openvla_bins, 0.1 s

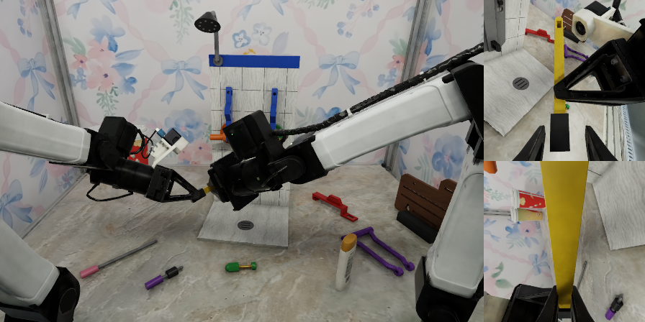R -59 54 647, -57 20 80, 45 89 10, 12. L -106 68 631, 90 31 31, 35 -8 -93, 40. Camera 484, 1 -92 -40

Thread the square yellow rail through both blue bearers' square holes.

128 128 128 128 128 128 1 128 128 128 127 127 128 111
